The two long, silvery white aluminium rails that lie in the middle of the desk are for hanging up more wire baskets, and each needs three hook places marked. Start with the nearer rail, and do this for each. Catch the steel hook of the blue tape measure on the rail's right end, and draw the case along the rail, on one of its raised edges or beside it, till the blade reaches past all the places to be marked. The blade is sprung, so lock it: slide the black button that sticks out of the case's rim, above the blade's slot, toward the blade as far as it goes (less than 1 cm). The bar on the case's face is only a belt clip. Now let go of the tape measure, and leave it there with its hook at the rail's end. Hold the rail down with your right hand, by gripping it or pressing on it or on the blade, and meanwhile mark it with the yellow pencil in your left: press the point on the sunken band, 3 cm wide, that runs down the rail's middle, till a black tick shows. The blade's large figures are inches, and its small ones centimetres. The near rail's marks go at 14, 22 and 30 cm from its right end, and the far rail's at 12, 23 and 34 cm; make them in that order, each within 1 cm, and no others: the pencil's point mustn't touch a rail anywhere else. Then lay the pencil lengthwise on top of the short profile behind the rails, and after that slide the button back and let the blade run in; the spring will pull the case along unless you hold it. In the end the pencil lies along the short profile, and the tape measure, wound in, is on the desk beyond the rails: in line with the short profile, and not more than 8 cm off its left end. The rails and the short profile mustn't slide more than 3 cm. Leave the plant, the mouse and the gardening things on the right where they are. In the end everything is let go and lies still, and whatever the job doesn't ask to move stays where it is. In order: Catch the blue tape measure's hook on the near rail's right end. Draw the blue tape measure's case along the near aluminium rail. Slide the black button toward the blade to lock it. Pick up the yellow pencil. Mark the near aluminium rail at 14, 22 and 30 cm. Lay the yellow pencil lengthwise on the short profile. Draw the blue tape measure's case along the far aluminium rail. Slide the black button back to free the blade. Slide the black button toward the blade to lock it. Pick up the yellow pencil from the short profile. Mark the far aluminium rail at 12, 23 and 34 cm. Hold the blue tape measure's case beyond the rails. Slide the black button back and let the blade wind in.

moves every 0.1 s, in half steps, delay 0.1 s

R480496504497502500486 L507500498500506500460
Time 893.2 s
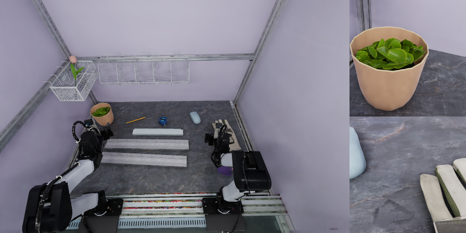C550 R563696382501540591600499499093 L393669374475522594596491528093

R461492508496504502486 L515502495500514500460
R437484514493506502492 L526502491500524503477
R430476519493510502500 L533500487500532503500
R432472520493516502500 L537496485502536504500
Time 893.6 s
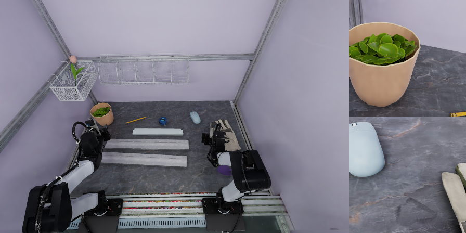C550 R552696383499544590600499502080 L396671373482523596597490521052

R457480513493518502500 L535494488503530503500
R460486510490520502500 L539498489502532504500
R454492510489520501500 L540500488502534504500
R437490514489520501500 L542498486502538504500
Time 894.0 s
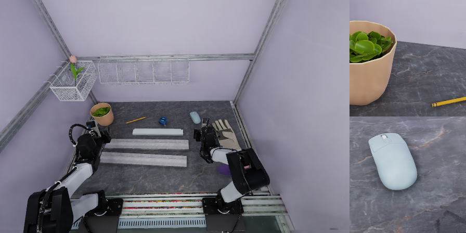C550 R541691386502546589600500498080 L400671371495522597599490507052

R448496510489516501500 L536496486502532504500
R455504508487518499500 L540496488503534505500
R454506507486520501500 L543498485503536505500
R438504512486520501500 L544500483502538504500
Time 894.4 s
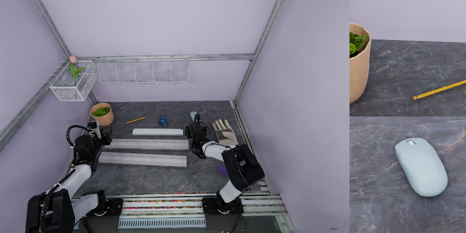C550 R530690389504550587600501494080 L405671370510522597599491492052

R448502508489516501500 L537498485503534503500
R451504507489518498500 L539496483505534504500
R452508506487518497500 L540498482505536504500
R435508510486518498500 L544500480503538505500
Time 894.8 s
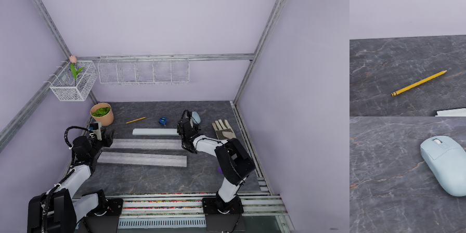C550 R519689391506553585600502491080 L408672368522522595598491480051

R448508505489514498500 L539500483502534504500
R452510503487516497500 L540502482502534504500
R454516504486518495500 L539502483502536504500
R435514510487518497500 L541502483503538503500
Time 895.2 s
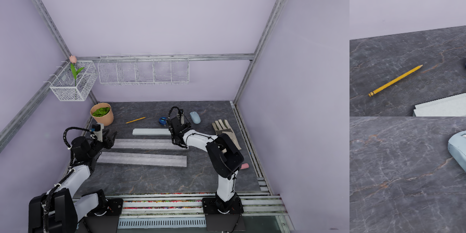C550 R507688394508557582599503488080 L413672366536522591593493465051

R449514503488514495500 L534500485503534503500
R452518500488514495500 L536494486505534504500
R453520502487516494500 L537490485505538504500
R438520507487516494500 L540490485505540504500
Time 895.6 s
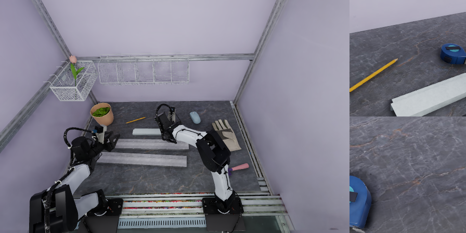C550 R494689396510561579599504484080 L418674363549523584587492452051

R459518498490514494500 L531486490506532502500
R463522497488514492500 L534488485507536504500
R463526502487514491500 L539490483507540504500
R464522508489514491500 L536490486506538502500
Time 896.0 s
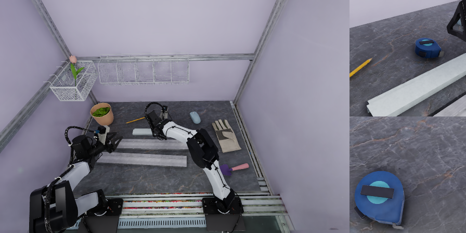C550 R481690400512565575598505480080 L423675361563523574577493437051

R466532505488512489500 L543492482506544502500
R472540505488512487500 L551494476506552502500
R485536505491510489500 L561498471506560502500
R503532500492508488500 L564500466506564502500
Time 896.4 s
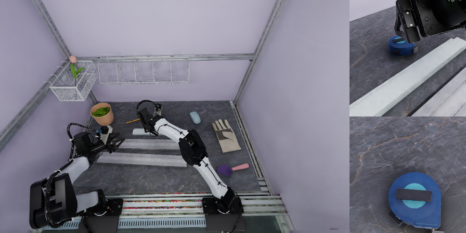C550 R472693404513567573597507477080 L428676360575524561564495423051

R518524489493506486500 L567504460504562501500
R514510493496506489500 L558502458503556500500
R512508495499506492500 L549500460503546497500
R511508496499506492500 L540498463501540496500
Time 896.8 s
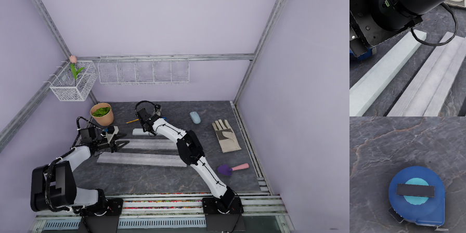C550 R473695403515569571597504476080 L435678357587526542544497410051

R512512495499504492500 L535496467502534494500
R512512495499504492500 L531492471501530493500
R508510497499504492500 L529490473501528493500
R507510495498502493500 L525488477499524492500
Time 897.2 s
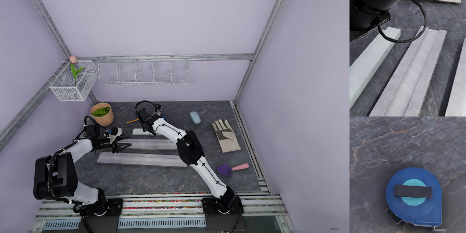C550 R474695403518568571597502474080 L439680354592528528529499404051

R503508497 L524488479499522492500
L524486479498522490500
R500494500 L522484482498516490500
R499494502 L516482485498512490500
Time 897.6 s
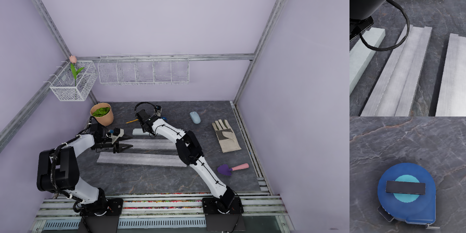C550 R474697402520569570597499474080 L441680353593529520521500402051

R499494502 L512482486498506487500
R499494502 L511480491498506487500
R497494500 L509480492496504489500
R499494502 L508480494496504489500
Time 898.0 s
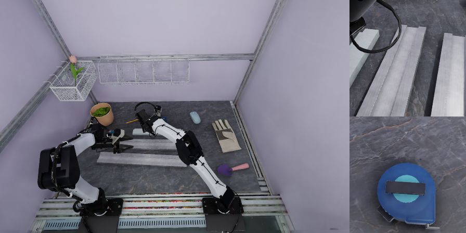C550 R474697402520569570597499474080 L442680352594528518519500402051

R499496502 L507484495498502490500
R499496502 L504488498498502493500
R499494502 L504494498
R499496502
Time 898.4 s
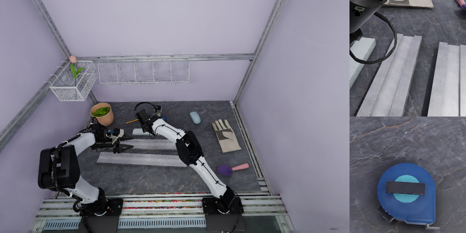C550 R474697402520569570597499474080 L443678351595525517518499402051

R499496502
R497496500
R497496500
hold
